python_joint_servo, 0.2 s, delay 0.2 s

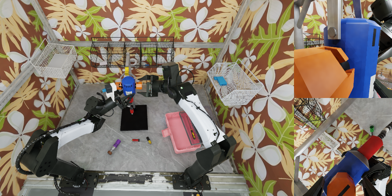R joints 26 90 103 -39 -37 115, 354 -23 385, 37 85 -37, -73 2 -68, 60. L joints -27 85 48 57 30 -10, 350 31 352, 49 -82 30, -85 -52 -1, 62. Camera -127 -66 871, 64 1 -77, 2 -100 0
right.servo_j([0.446, 1.580, 1.792, -0.681, -0.651, 2.001])
right.gripper.move(0.060)
left.servo_j([-0.473, 1.479, 0.841, 0.993, 0.524, -0.166])
left.gripper.move(0.062)

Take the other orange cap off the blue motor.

right.servo_j([0.447, 1.572, 1.786, -0.671, -0.651, 2.002])
right.gripper.move(0.059)
left.gripper.move(0.050)
